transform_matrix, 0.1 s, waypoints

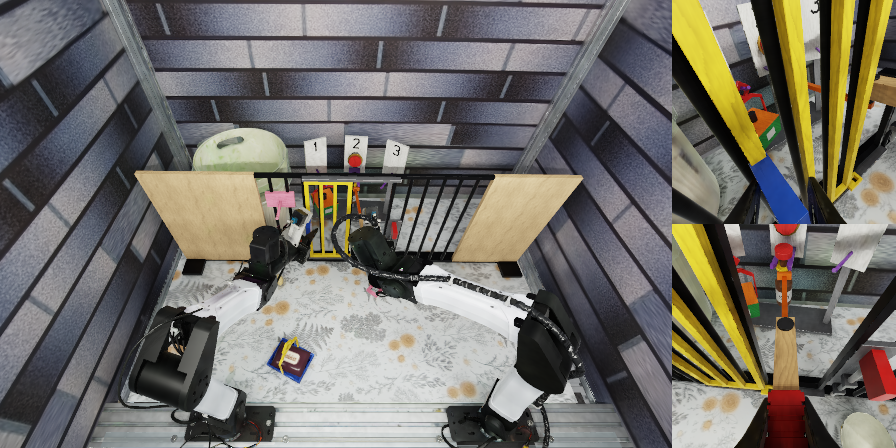R 384 -17 213, 88 7 -48, 8 -100 0, 23. L 424 134 204, 84 -51 -20, -54 -82 -18, 34. Camera -128 70 886, 64 -1 -77, 0 -100 1
right matrix: 0.475 0.083 0.876 0.384 0.044 -0.997 0.071 -0.017 0.879 0.005 -0.477 0.213; gripper: 0.023
left matrix: 0.076 -0.545 0.835 0.424 -0.261 -0.819 -0.511 0.134 0.962 -0.179 -0.205 0.204; gripper: 0.034

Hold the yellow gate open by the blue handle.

right matrix: 0.476 0.079 0.876 0.389 0.042 -0.997 0.067 -0.016 0.879 0.005 -0.477 0.212; gripper: 0.000
left matrix: 0.072 -0.500 0.863 0.422 -0.284 -0.840 -0.462 0.149 0.956 -0.211 -0.203 0.206; gripper: 0.033
